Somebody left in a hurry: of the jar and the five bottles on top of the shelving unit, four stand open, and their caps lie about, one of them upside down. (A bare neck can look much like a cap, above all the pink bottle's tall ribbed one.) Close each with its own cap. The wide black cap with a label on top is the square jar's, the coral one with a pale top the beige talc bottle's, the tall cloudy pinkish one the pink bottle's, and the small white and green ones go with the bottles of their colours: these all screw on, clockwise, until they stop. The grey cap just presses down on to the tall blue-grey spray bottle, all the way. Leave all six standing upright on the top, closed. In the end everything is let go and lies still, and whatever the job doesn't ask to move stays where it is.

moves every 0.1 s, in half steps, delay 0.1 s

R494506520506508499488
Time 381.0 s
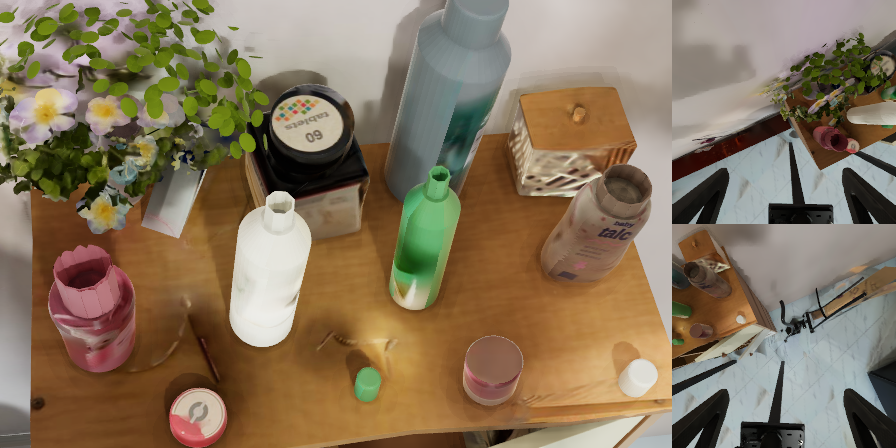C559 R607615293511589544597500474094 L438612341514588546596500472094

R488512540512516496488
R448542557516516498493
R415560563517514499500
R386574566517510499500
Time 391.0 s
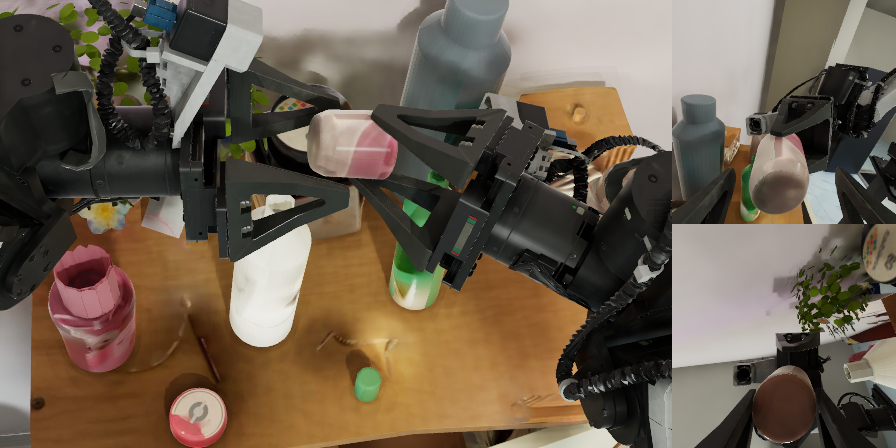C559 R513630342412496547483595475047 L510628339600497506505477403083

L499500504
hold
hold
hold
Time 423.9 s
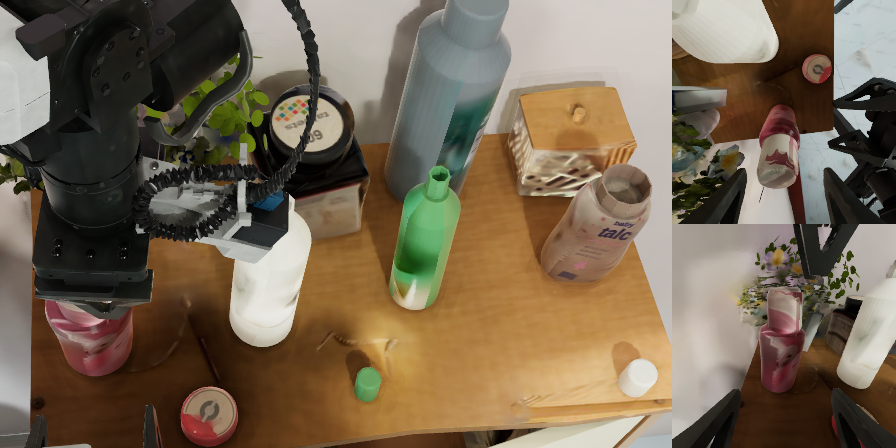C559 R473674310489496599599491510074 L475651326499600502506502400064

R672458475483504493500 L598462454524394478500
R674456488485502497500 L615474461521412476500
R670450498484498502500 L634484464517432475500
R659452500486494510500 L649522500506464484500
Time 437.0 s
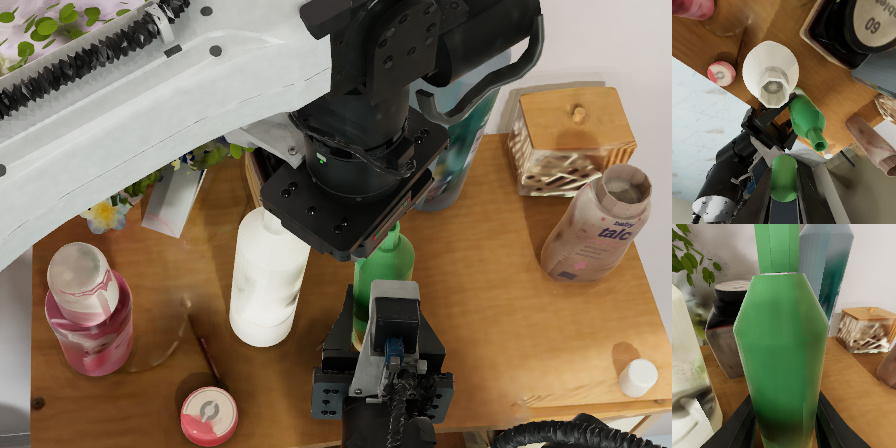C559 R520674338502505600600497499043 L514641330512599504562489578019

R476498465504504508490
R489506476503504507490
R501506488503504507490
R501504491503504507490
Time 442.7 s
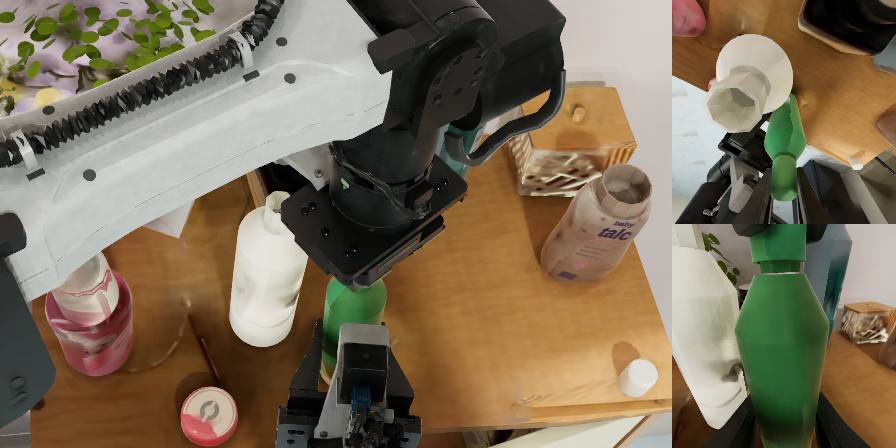C559 R516675331503503600600500497043 L515650329503600499578498562019

L495522497498604503490
L495522497497606505490
L495522497497606505490
L497522498497606505490
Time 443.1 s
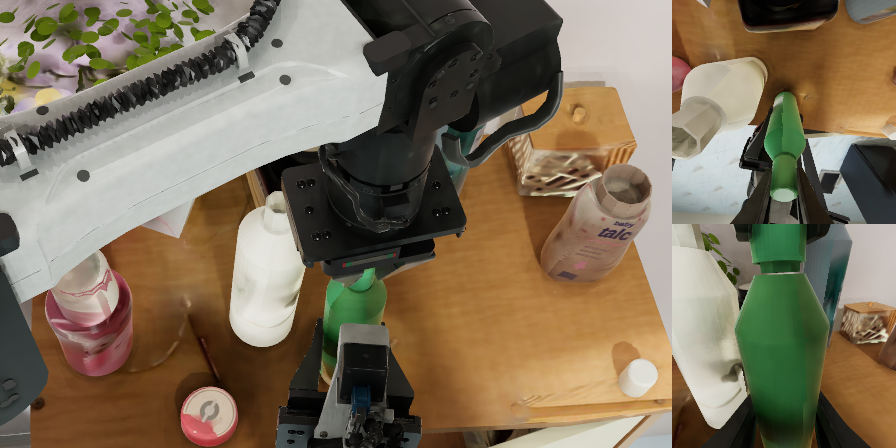C559 R516675331503503600600500497043 L515650329503600499598497520019

L498522496497606505490
L496520495497606505490
L498520496497606505490
L495518497495606504490
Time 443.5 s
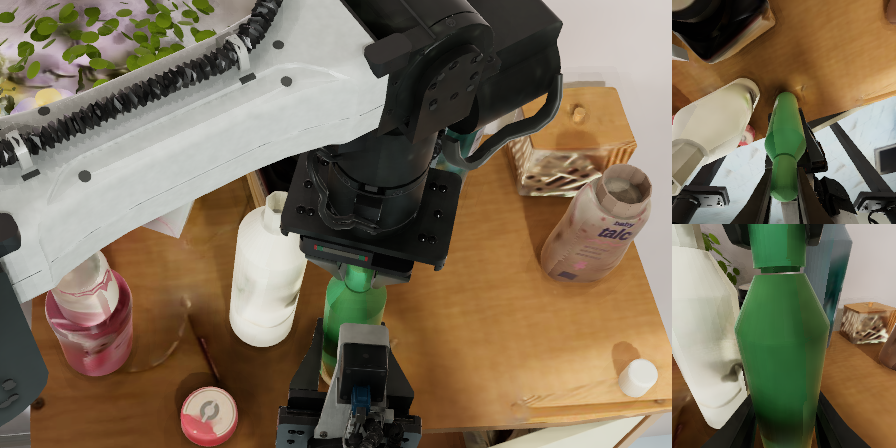C559 R516675331503503600600500497043 L515651328503600499596497472019

L497516498495606504490
L498514496496606502490
L498514496496604502490
L498514496496594502490
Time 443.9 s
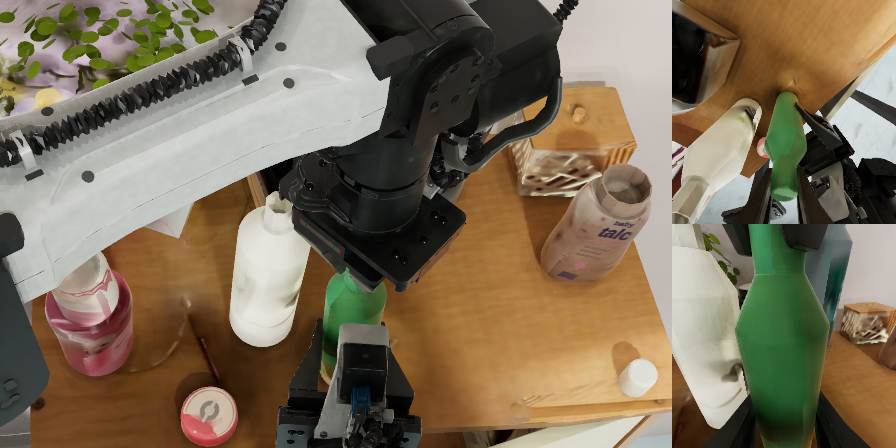C559 R516675331503503600600500497043 L515651329502600499572498430019

L498514496494584501490
L497514493493564503490
L497514493493546503490
L497514493493528503490
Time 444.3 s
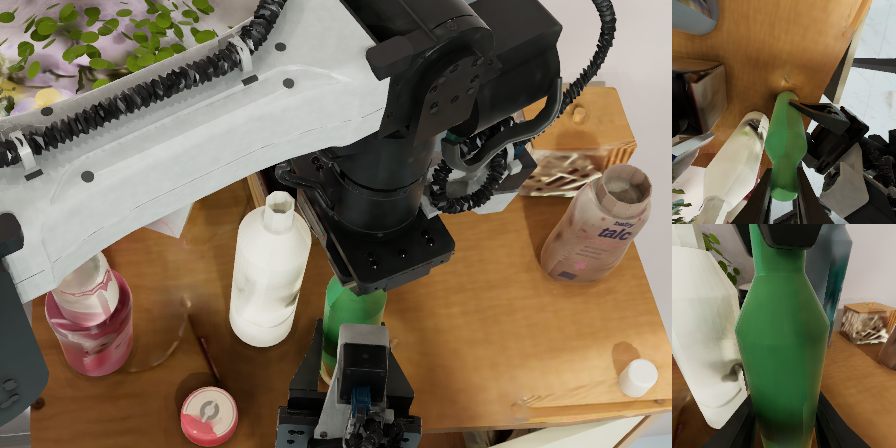C559 R516675331503503600600500497043 L514651329501600499542499409019

L499514494493518503490
L499514494493510503490
L499514494493508503490
L499514494493506503490
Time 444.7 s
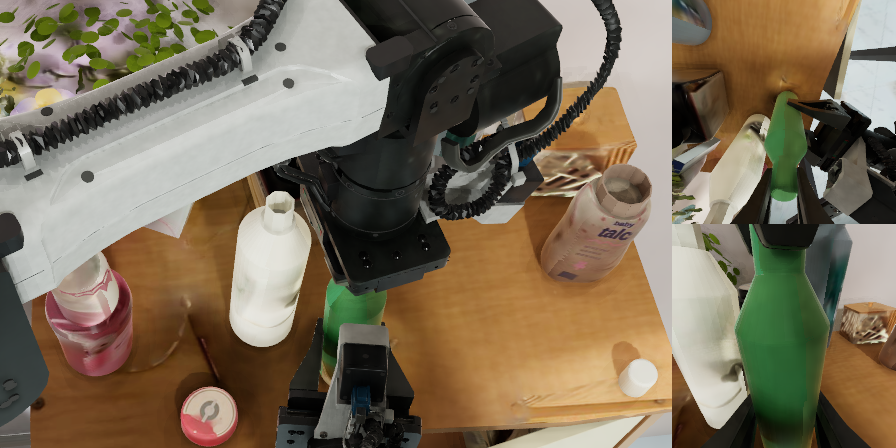C559 R516675331503503600600500497043 L514651329501600499535499406019

L499514494493506503490
L499514494493504503490
L497514493493504503490
L497514493493504503490
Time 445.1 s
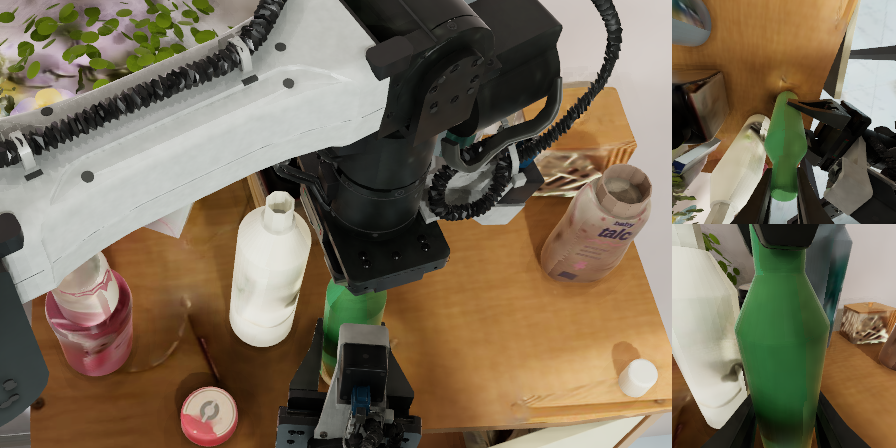C559 R516675331503503600600500497043 L514651329501600499535499406019

L499514494493504503490
L497514493493504503490
L497514493493504503490
L497514493493504503490
L497512493493530503490
L497510493493558503490
L499510497494584501490
L503508499497598501490
L501508498496604499490
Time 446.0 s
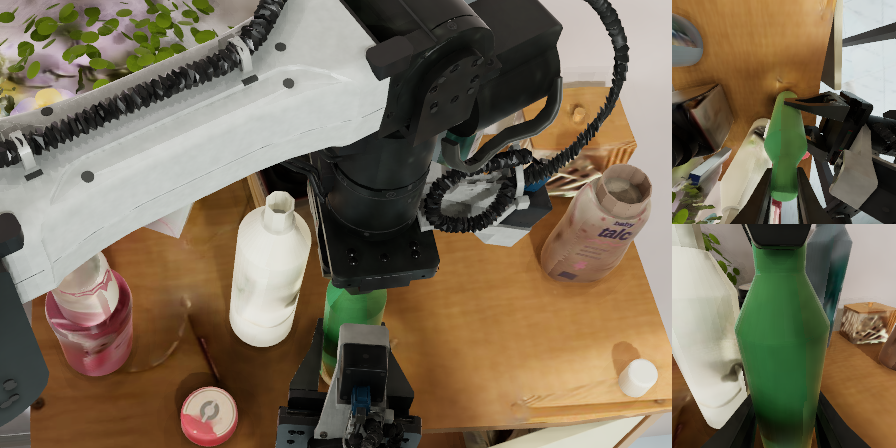C559 R516675331503503600600500497043 L514651329501600499512499401019

L498508496494604501490
L498508496494592501490
L498508496494586501490
L498508496494568501490
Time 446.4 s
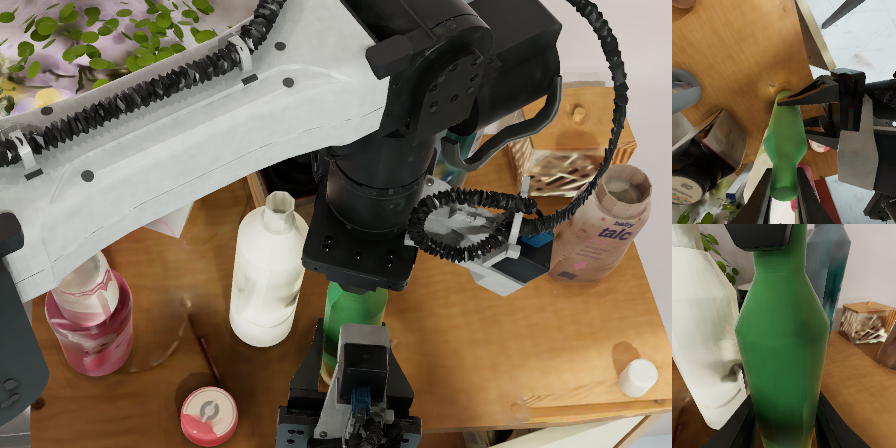C559 R516675331504503600600500496043 L514651329501600499474500404020

L498508496494552501490
L498508496494540501490
L498508496494532501490
L498508496494528501490
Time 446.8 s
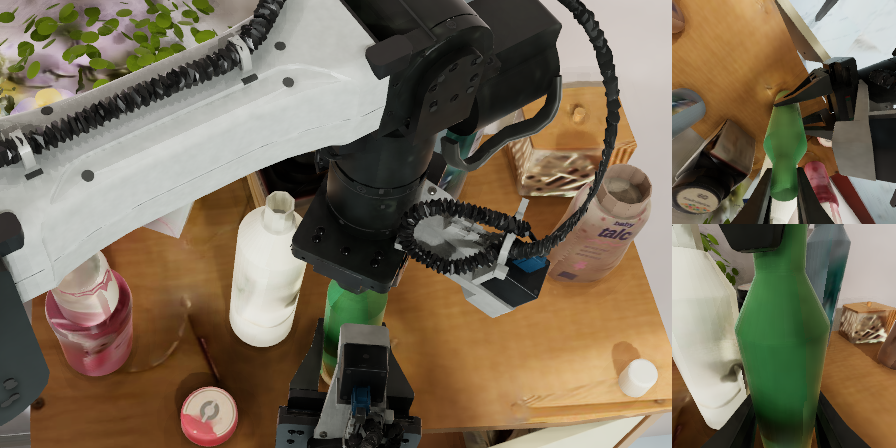C559 R516675331504503600600500496043 L514651329501600500460500408019

L498508496494526501490
L498508496494524501490
L498508496496520502490
L498508496496516502490
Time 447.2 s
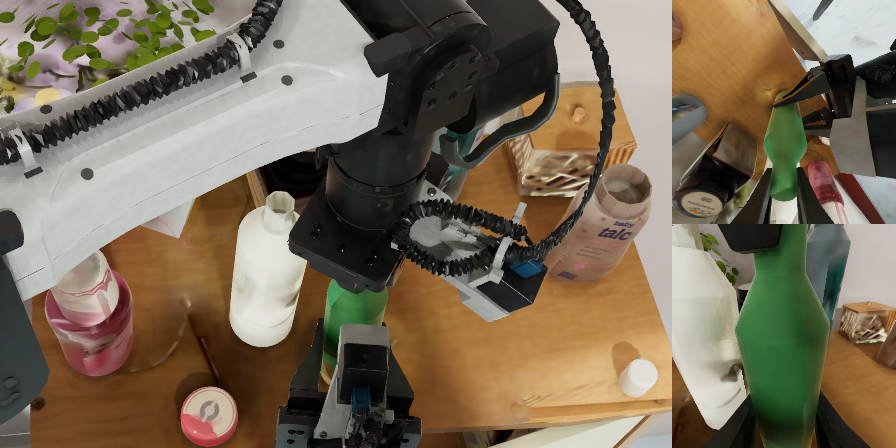C559 R516675331504503600600500496043 L514651329501600499455500411019

L498508496496512502490
L498508496496510502490
L499506494498508503490
L499508494498508503490
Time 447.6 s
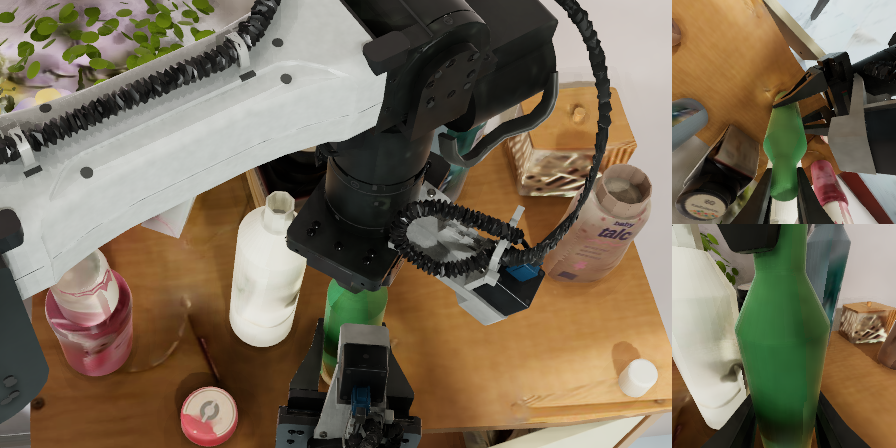C559 R516675331504503600600500496043 L514651329501600498452499412019

L499508494498508503490
L498506496498506503490
L498506496498506503523
L498506496498506503523
L499504494498502503517
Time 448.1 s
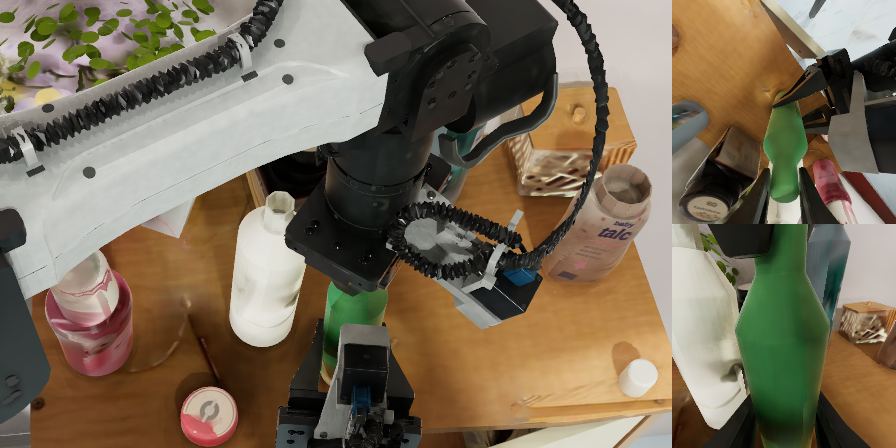C559 R516675331504503600600501496043 L514653329499600498448498414032

L502484494501494496500
L506450494506486484500
R499498502 L509430494508480477500
L513400492504450464500
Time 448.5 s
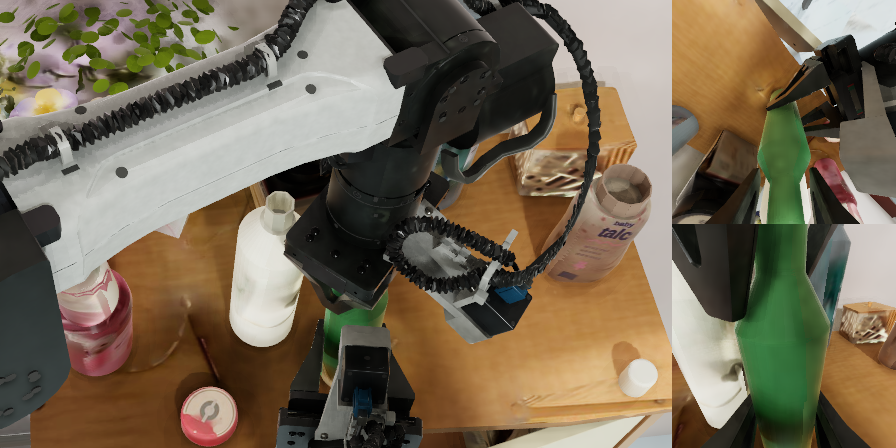C559 R516675331504503600600501496043 L513656330496600497447496415041

L514378490499422454500
R496488509499494497490 L513384494492412454500
R496478517499490497490 L511396498488412456500
R516472544499488497490 L512422501490434465500
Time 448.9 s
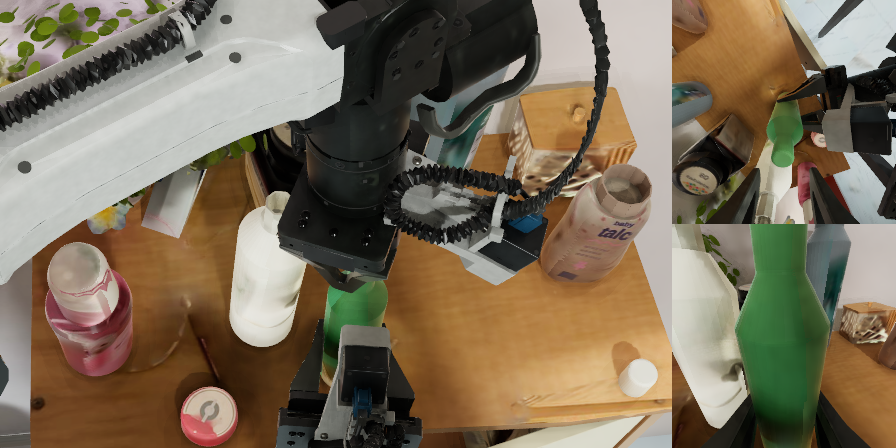C559 R516675331503503600600500497043 L513644329511599499473501404041

R535468567500488500490 L513438499492452473500
R559472588503494502490 L514450497496470478500
R577478594506502502490 L513456499501482481500
R570482583509506501490 L513458499502488482500
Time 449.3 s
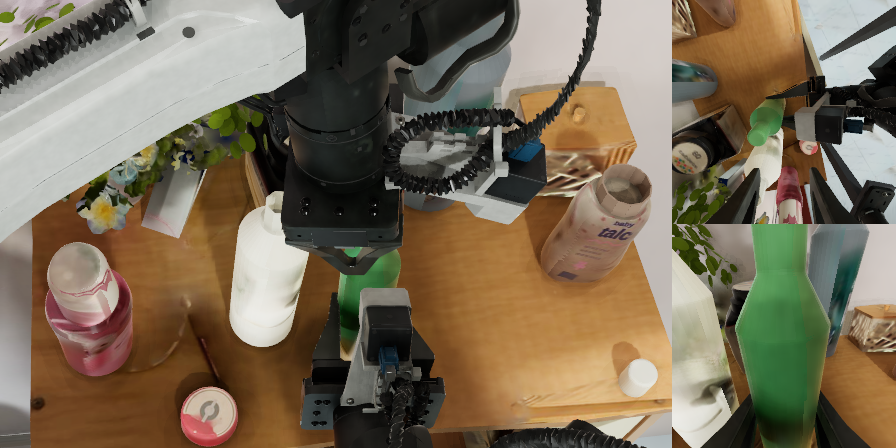C559 R520675339496506600600500504043 L513640329517598497494498400041

R561486567509508501490 L510460499504490483500
R541496544507506500490 L510460499503490485500
R532504528506506499490 L510460499503492485500
R526504519504508498490 L509462501504494486500
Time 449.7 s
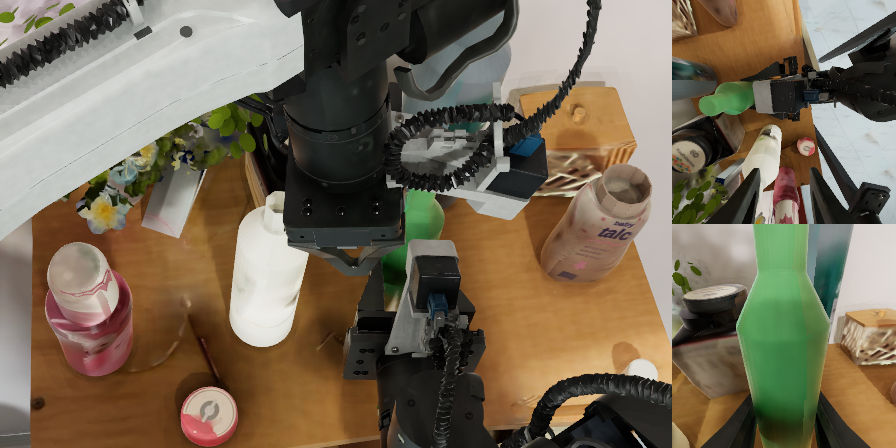C559 R527675348496505600600502504042 L513639329519598497496497400041

R524504514502508497490 L506470502503496488500
R524500514502510497490 L504484501503498492500
R524502514501510496490 L505496503
R526502512501510496490 L507506504
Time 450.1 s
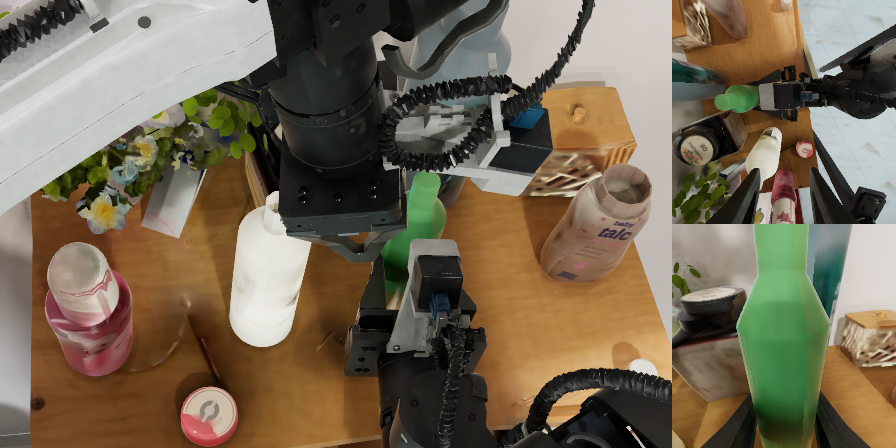C559 R527675348496503600600502504042 L514634328525597499499499400041

R526502512501510496490 L505508503
R522502510501508496490 L503508502
R521504509499508497490 L502508501
R517504504499506497490 L502508501
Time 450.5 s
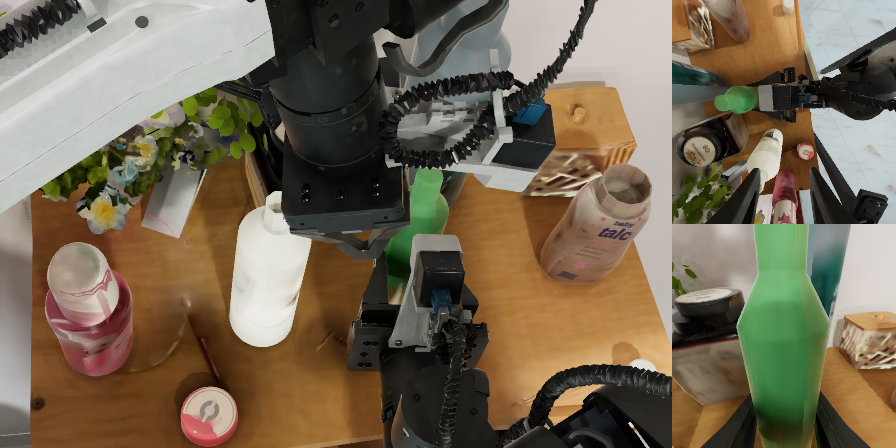C559 R528674350497503600600501503042 L514634329526597500499500400041

R515504503 L500508500
R513504502 L500508500
R513504502 L500508500
R512504501 L500508500
R510502499 L500508500
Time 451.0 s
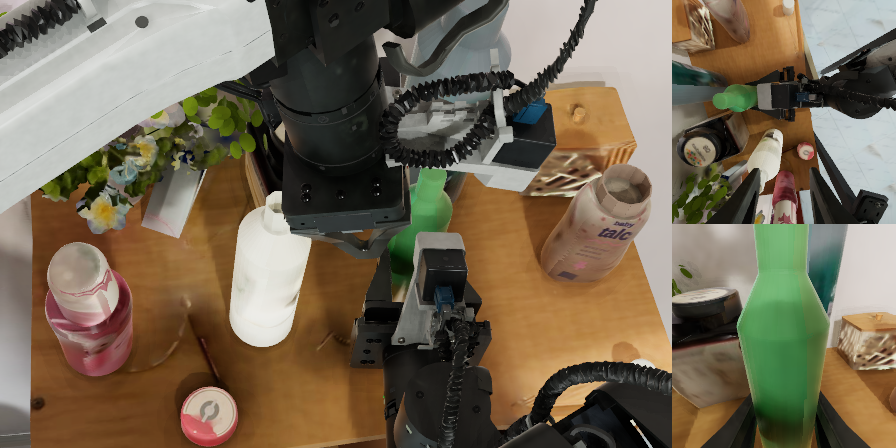C559 R529675350498502600600501502042 L514634329526597500499500400041

R508502498 L500508500
R507502497 L500508500
R504502498 L500508500
R504502498 L500506500
